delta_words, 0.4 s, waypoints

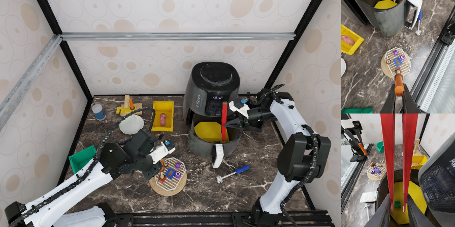R 244 643 477, -88 46 7, 8 0 100, 31. L -38 668 290, 46 85 28, 52 0 -86, 14. Camera 884, 0 78 63, 100 -1 0

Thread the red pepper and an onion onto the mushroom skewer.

R tipaway 0 close 1 L right 2 down 14 tipaway 0 close 14
